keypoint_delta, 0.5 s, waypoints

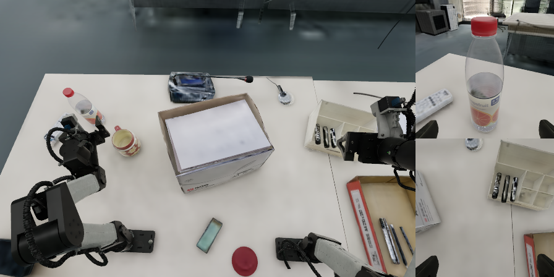R 390 507 196, 3 87 49, 100 -1 -5, 94. L -444 680 342, -37 16 91, 93 0 38, 94. Camera 835, 0 92 38, 100 0 0

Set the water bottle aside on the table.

L460513593500500500500500500
